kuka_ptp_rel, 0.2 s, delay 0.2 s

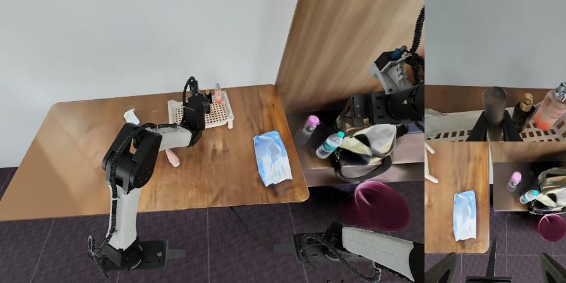R joints -12 76 98 -84 -6 -11, 272 -352 321, 48 1 -88, 0 -100 -1, 94. L joints -29 132 81 39 -31 -6, 577 89 129, 98 4 -18, 4 -100 0, 18. Camera 0 1 700, 51 5 -86, -4 -100 -8

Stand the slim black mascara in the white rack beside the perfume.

L: PTP_REL {A1 0.40, A2 2.68, A3 1.61, A4 1.00, A5 0.38, A6 0.10}
L: GRIP(5.0)
